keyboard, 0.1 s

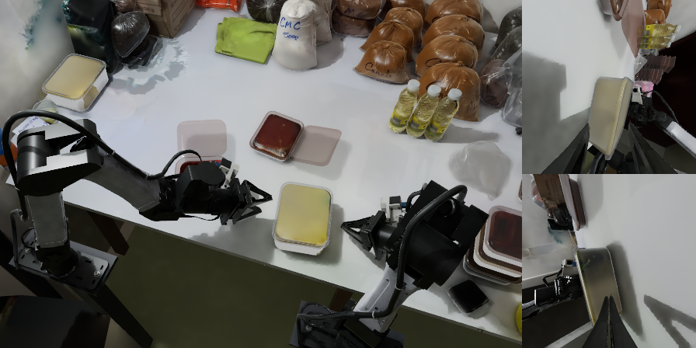R 204 917 449, -73 47 50, 36 88 -30, 0. L 6 893 495, 86 46 22, 44 -89 14, 49. Camera 959, 0 84 54, 100 -1 0

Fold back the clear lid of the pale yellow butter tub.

R> f1
